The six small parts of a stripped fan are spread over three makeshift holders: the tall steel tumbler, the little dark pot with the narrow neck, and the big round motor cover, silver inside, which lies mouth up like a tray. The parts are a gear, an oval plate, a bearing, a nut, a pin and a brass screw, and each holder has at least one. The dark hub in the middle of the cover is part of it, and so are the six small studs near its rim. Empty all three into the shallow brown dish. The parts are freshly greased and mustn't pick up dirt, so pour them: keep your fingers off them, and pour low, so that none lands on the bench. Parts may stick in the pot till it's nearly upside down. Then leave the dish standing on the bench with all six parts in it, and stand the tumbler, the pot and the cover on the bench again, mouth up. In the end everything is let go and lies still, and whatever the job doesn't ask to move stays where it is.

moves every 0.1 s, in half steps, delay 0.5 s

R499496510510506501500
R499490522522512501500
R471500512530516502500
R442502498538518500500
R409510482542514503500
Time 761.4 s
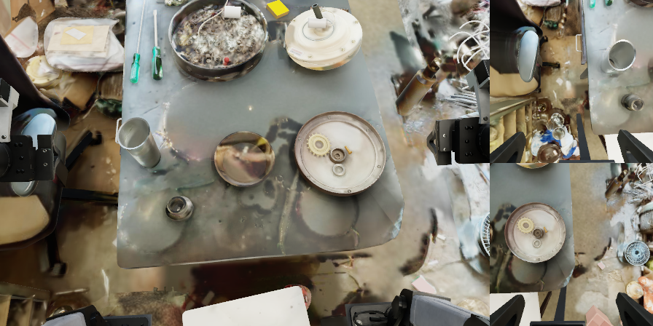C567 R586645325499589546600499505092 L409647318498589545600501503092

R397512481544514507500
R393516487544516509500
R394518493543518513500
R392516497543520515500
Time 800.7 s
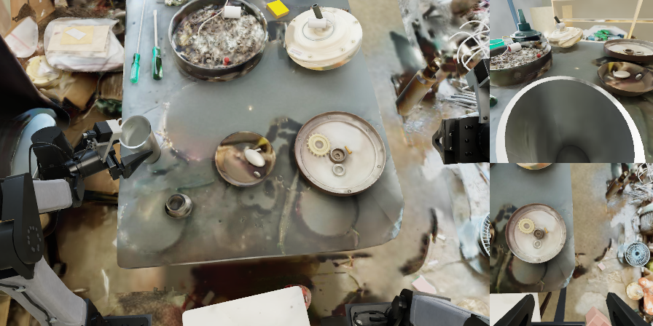C567 R586644325498588547600499506063 L442700349583521551553499415078

R370580520531432510500 L430394473540506507500
R372582522531434512500 L426394493531500510500
R374580522533434512500 L421404509519492513500
R381584516529436512500 L428392497499476522500
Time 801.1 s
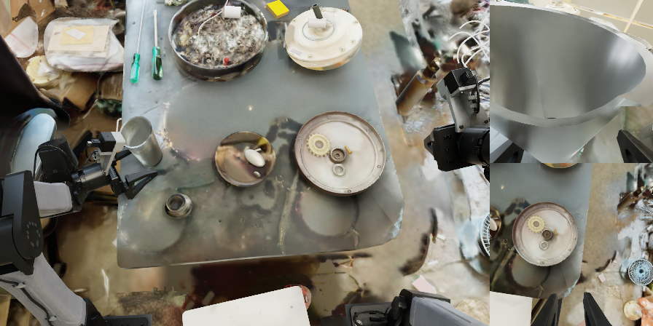C567 R578655327487586549596500527028 L441709342584528547552481417092

R387592509525438514500 L435374478484464533500
R408590504517446511500 L440352466477454545500
R428590497509454511500 L440350460469446548500
R452564497507466509500 L436358460463440550500
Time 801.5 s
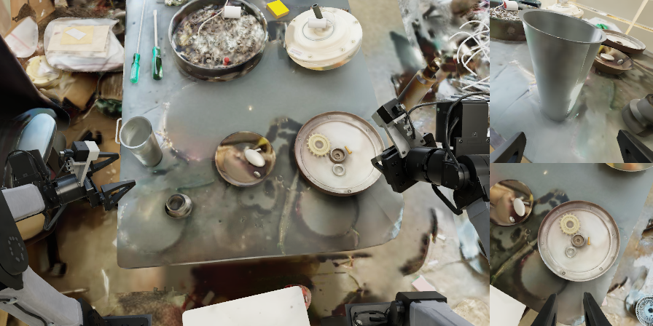C567 R560673327468583546583501556028 L429704336582529549556477420092

R464544494505474508500 L433362458459434549500
R472520494505482508500 L433360456459432549500
R477510490503486508500 L437356452459430551500
R479506489501488508500 L446352460467436550500
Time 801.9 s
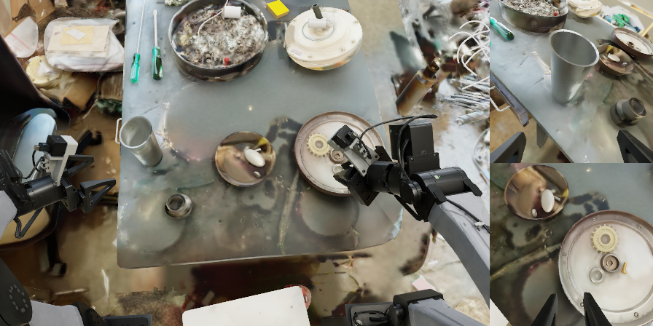C567 R546692327453580538563500578028 L421688328566550556573473438092

R481508485500490506500 L452348467475440550500
R483510483498490506500 L459364481487450543500
R483510481496492506500 L466384498496458538500
R487508483496492504500 L473418508502468528500
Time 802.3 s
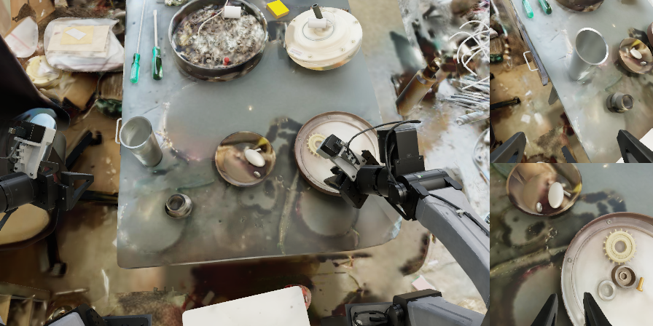C567 R544697328450578537558499582028 L414672321537577552592476470092

R491504489498494504500 L479430517512478525500
R494502494 L481436521521486519500
R498504496 L480436525529490518500
L482436531533494516500
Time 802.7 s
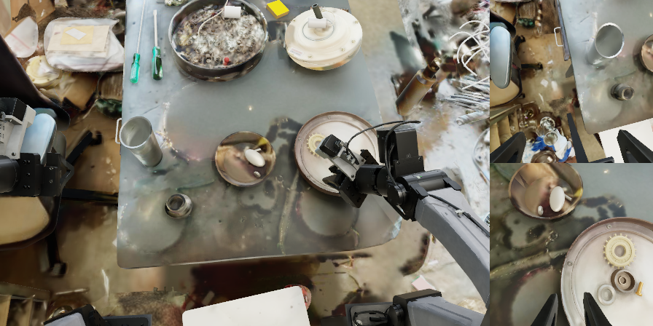C567 R542697327448577536556499583028 L411656316511591540599490494092

L484436533535496514500
L486434535535498514500
L488434535535500514500
L490438533533500512500
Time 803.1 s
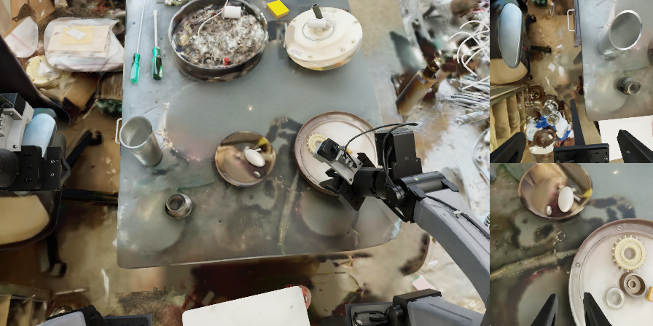C567 R541698326445577534554501584028 L411655314505595531600495502092

L492452530529500510500
L492464526524500508500
L492474524518500505500
L495484522512500503500
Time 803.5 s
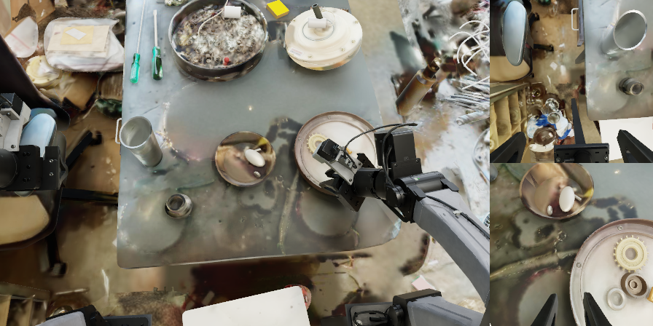C567 R541698326445576534553501585028 L410653315502594533600497504092

L495494516508500503500
L497498510
L500502504
L500504500
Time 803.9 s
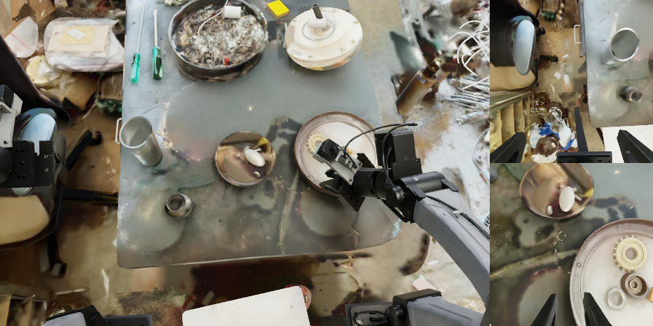C567 R541698326445576534553501585028 L409648316499591542600500503092

L502506498
L500506496
L500506496
L500506496
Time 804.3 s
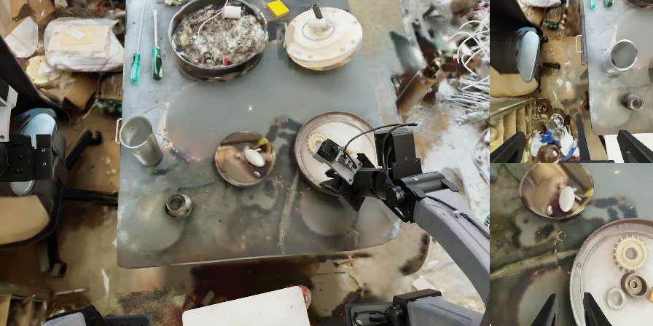C567 R541698326445576534553501585028 L409647319498589545600501503092

L500506496
L500506496
L500504496
L500502498
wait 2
R497502512504502500500
R495504522510502501500
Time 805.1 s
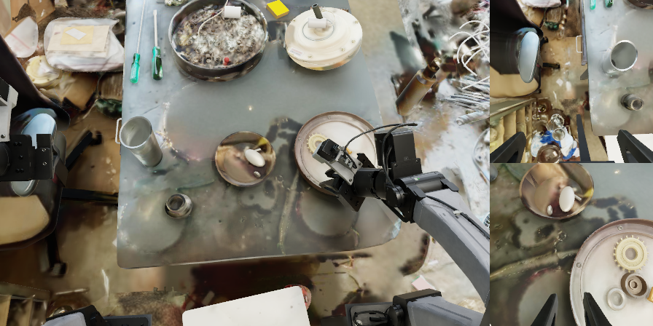C567 R541698326445576534553501585028 L409647319498589545600501503092

R493524522508502501500
R491542517506502500500
R489552511502502500500
R489554509500502500500
R489540509
R491530509502504500500
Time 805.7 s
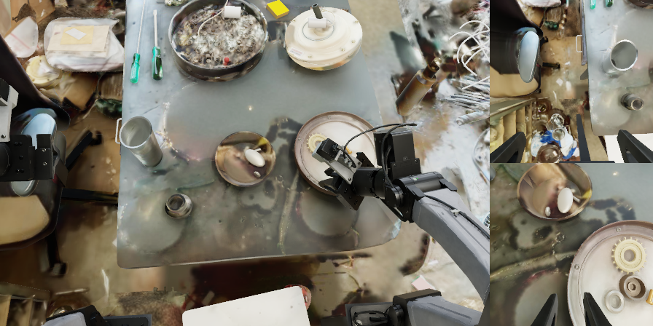C567 R541699327445576535553500585028 L409647319498589545600501503092

R493518510
R495510510500504500500
R497506508
R498502506
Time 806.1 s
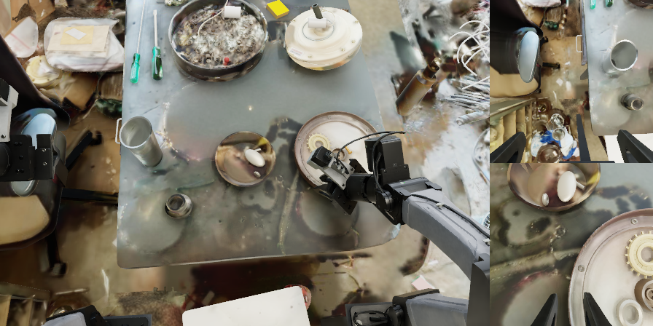C567 R539710327445577533552501585028 L409647319498589545600501503092

R498500504
hold
hold
R500500502498506498473
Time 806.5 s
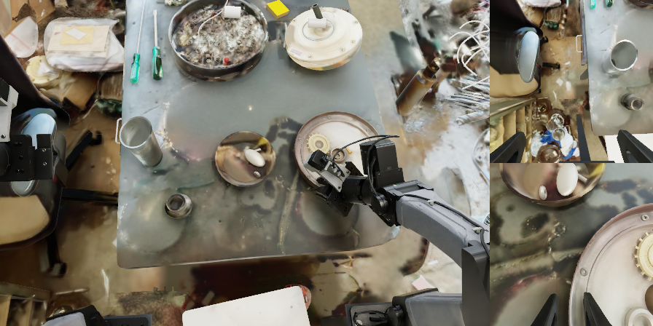C567 R539712327445576533552501585028 L409647319498589545600501503092

R500500502498504498473
R500500500498504500490
R502502500498502498494
R502502500498502498494
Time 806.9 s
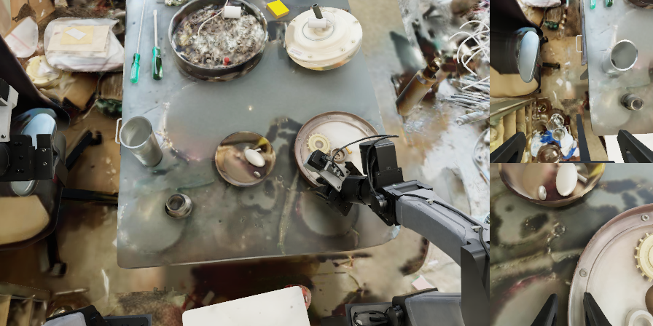C567 R539712327445576533552500585028 L409647319498589545600501503092

R502502498498502498494
R505498490494500498494
R507496480488500495494
R507474486492500497494
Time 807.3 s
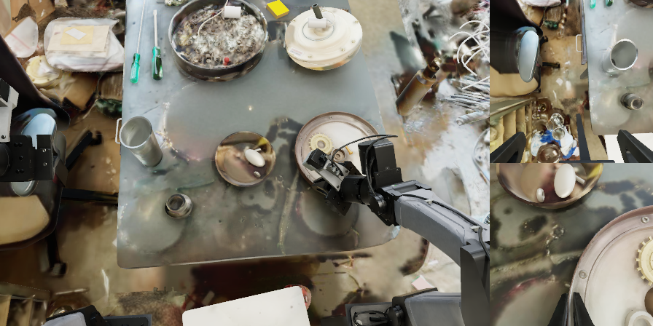C567 R538712328445576534553500585007 L409647319498589545600501503092

R504450494496500498494
R504442498500500498494
R500440506506500500494
R497444516512498503494
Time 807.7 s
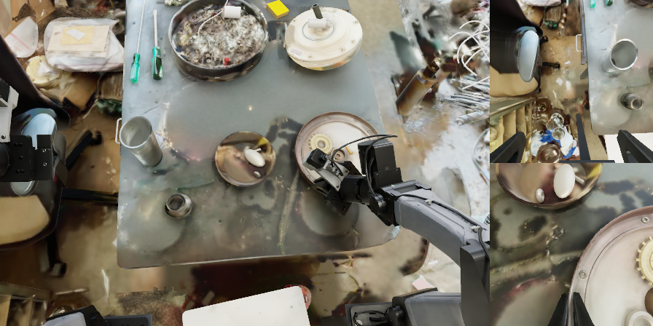C567 R538712328445576534554501584007 L409647318498589545600501503092

R494448524516498503494
R492450526518498505494
R492450528518498505494
R492450528518498505494
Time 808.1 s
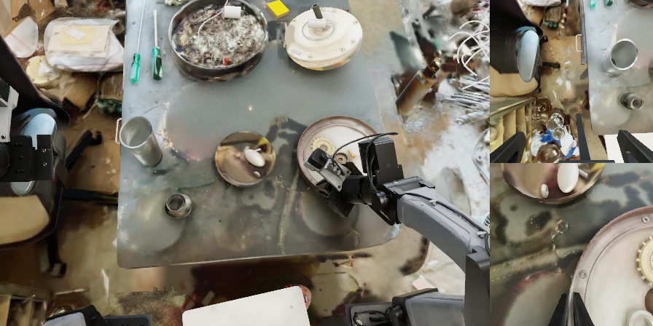C567 R539710325447580529555506584007 L409647318498589545600501503092

R492450528518496505494
R492452528520496505494
R492456534522496505494
R492462532520496503494
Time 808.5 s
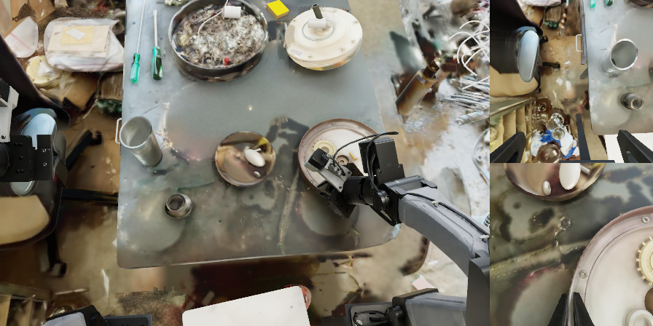C567 R540710324448580528555506583007 L409647318498589545600501503092

R492474526516496503494
R495486518512496503494
R497494512510496501494
R497496508508496501494
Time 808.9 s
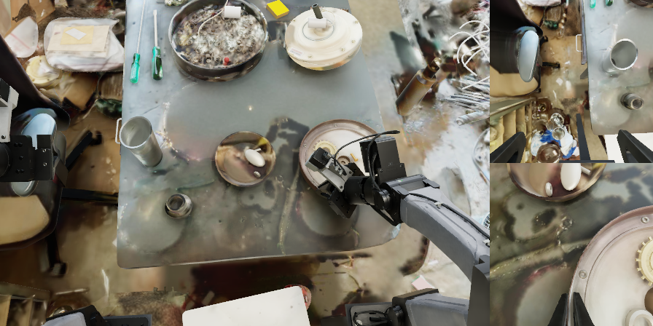C567 R540708324448580528556507583007 L409647318498589545600501503092

R496498506506496500494
hold
hold
hold
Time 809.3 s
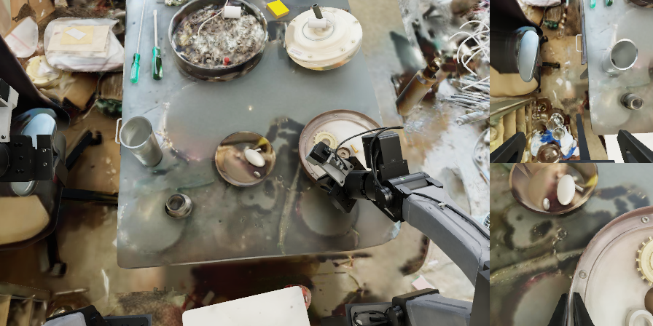C567 R539704327447578532555503583007 L409647319498589545600501503092

R500504496
R500504496
R500504496
R500504496
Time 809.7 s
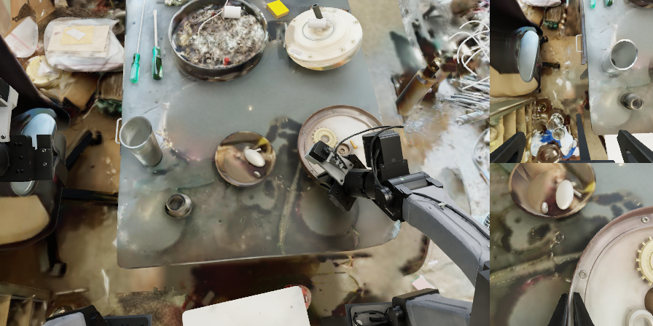C567 R539704328446577534554500584007 L409647319498589545600501503092

R500504496
R502504496
R499510482496488496494
R496514470495474492494
R491512459493456484494
R489508455490444475494
R484496469488434467494
R481488479487428461494
R485488491485434453494
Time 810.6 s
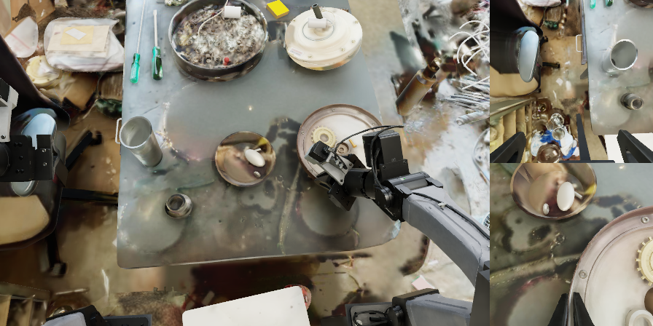C567 R538703328446577534552499586007 L409647319498589545600501503092

R494492494486442443494
R505496488486456437494
R515500481488466433494
R528502478490478433494
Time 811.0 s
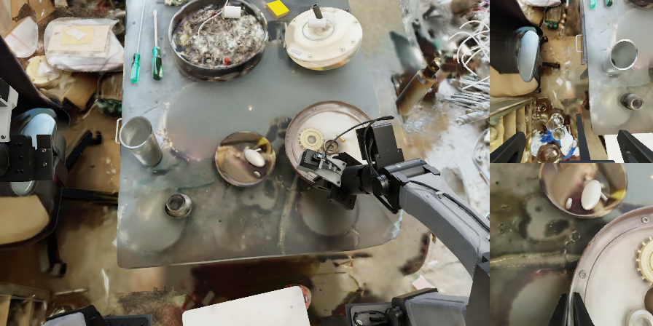C567 R536702326447582521528494596007 L409647319498589545600501503092

R537502480492484433494
R541502485494490435494
R543500491498492434494
R539498493500492434494
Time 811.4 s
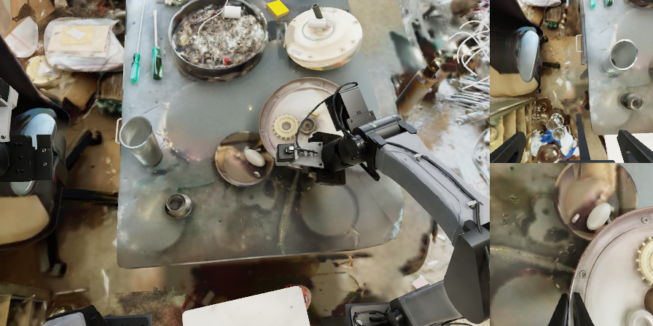C567 R529695331460591511497486599007 L409647319498589545600501503092

R536498494504492434494
R536496494506494434494
R540496495510496433494
R540494499512496433494
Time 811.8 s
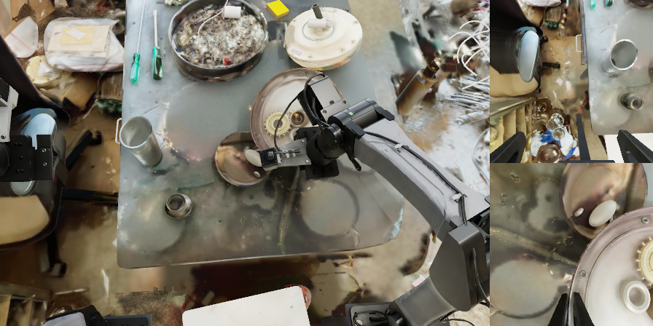C567 R528692333480597513482483597007 L409647319498589545600501503092

R542492501516498433494
R538492500518498433494
R538492500520498433494
R536494498518498439494
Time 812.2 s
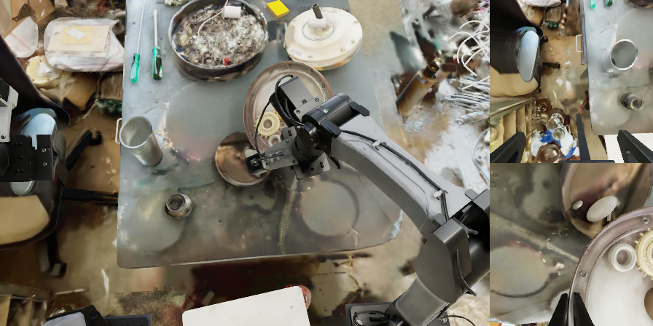C567 R526689334498598519470481593007 L409647319498589545600501503092

R534494496518500443494
R540494499515504451494
R542494499513506455494
R548492501510510463494
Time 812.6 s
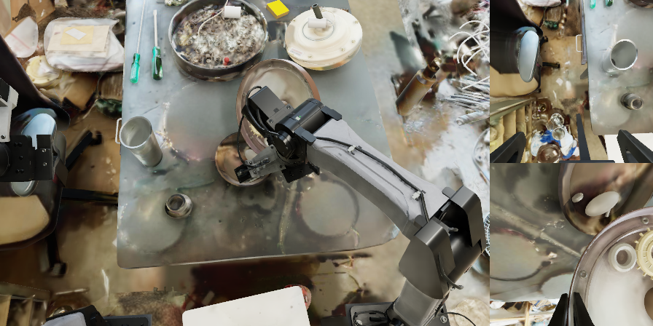C567 R523687335516594530457479588007 L409647319498589545600501503092

R550492501508512464494
R550492501508512466494
R548494501508512468494
R548494499508512468494
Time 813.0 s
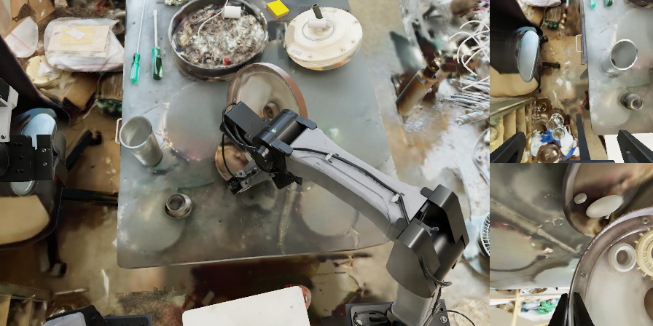C567 R520688334523590536450479584007 L409647319498589545600501503092

R548494499506512468494
R546494499506512470494
R542492499506510474494
R536488496505508480494
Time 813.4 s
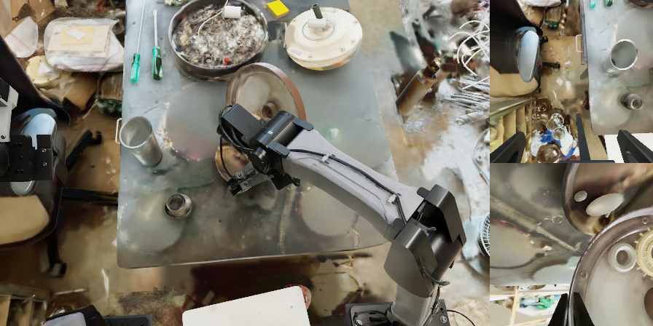C567 R520688334525589537449479584007 L409647319498589545600501503092

R528486498505504484494
R520490499505502488494
R512494501502500494494
R506496500
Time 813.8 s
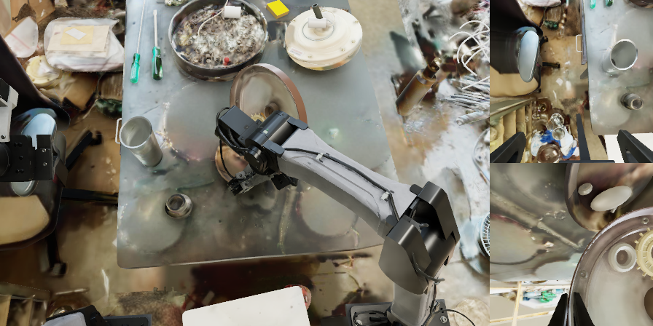C567 R523689334532587537450482585007 L409647319498589545600501503092

hold
hold
hold
R504494504507498492494
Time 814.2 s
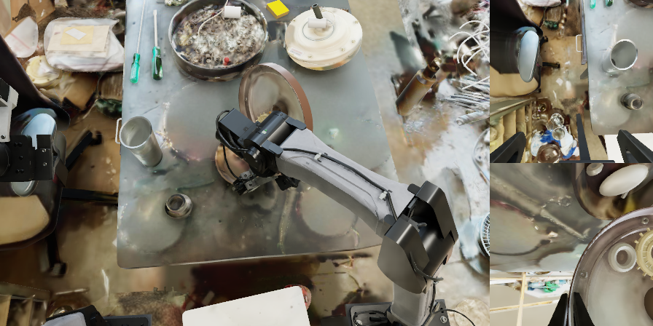C567 R526687334538584538451483586007 L409647319498589545600501503092

R507488511515496485494
R501486512522492473494
R491490511528488468494
R483496509531486462494
R481502509533486460494
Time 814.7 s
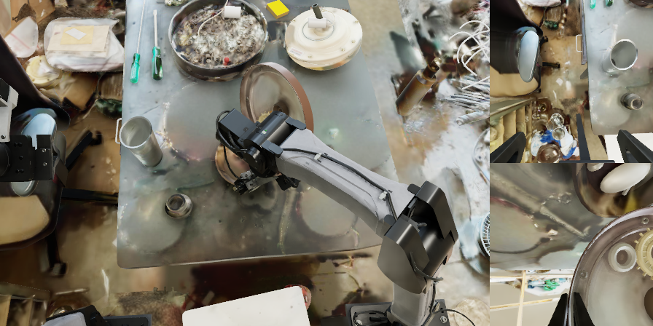C567 R526687334539584539451483586007 L409647319498589545600501503092

R488502507535488460494
R492500505537488458494
R498500502541488459494
R500502498541486457494
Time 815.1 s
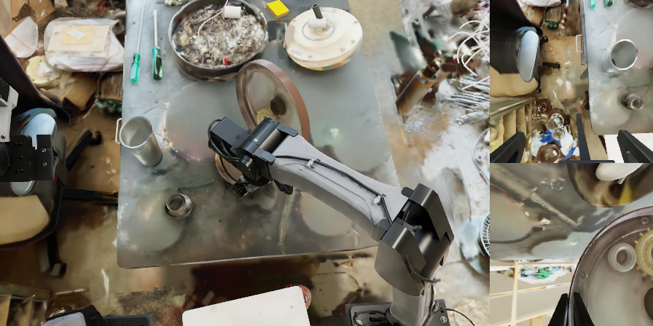C567 R524684335545573551443480580007 L409647319498589545600501503092

R502506494541486457494
R501506492541484459494
R503508492537486460494
R505508492530486464494
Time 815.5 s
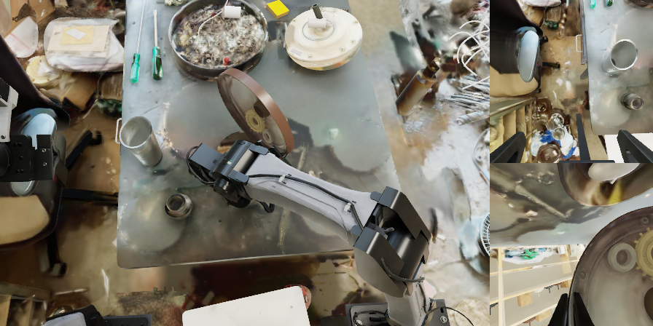C567 R520684335551559563434479572007 L409647319498589545600501503092

R506506494524488470494
R508506495518490475494
R510508495509494479494
R514514493501496480494
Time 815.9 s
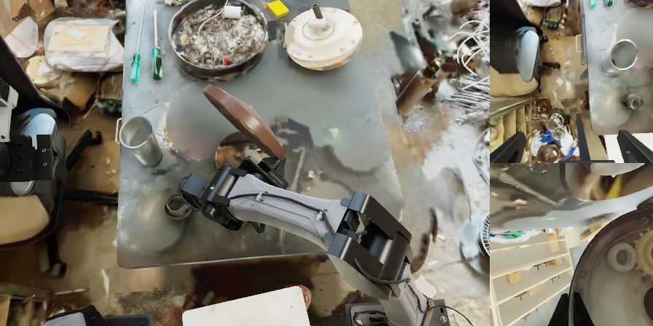C567 R518686334554538575426479564007 L409647319498589545600501503092

R516516493497498480494
R516516493497498482494
R516516493495498482494
R517518491495498482494
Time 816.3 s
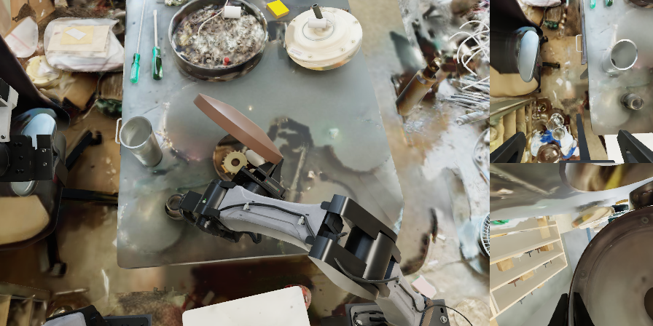C567 R516685334552523582421477557007 L409647319498589545600501503092

R514518493495500484494
R508512495497500490494
R504504496
R502496498
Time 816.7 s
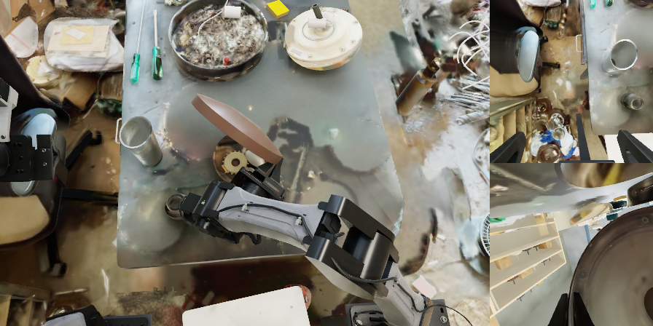C567 R517685334552521583420477556007 L409647319498589545600501503092

R500496500
R500496500
R500496500
R500496500
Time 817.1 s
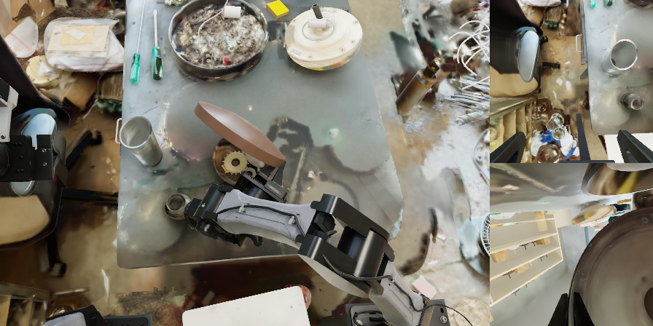C567 R519688333553519582419484556007 L409647319498589545600501503092

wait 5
R506502494486506505494
R511508491470510506494
R515494489455516521494
R517476489445522539494
R510462495440530562494
R506458502439534576494
R504472502434534584494
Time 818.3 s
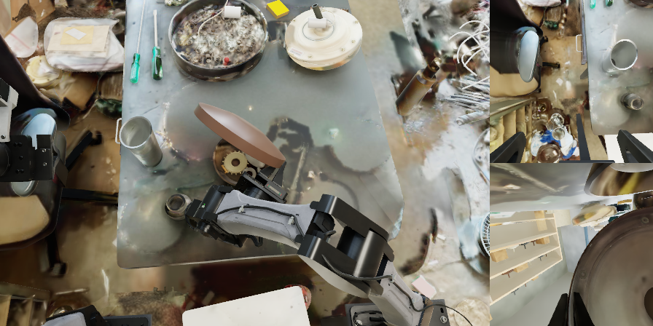C567 R519688332554520582419486557007 L409647319498589545600501503092

R504490496432532588494
R490502493438530596494
R472502496445530605494
R454500493462532614494
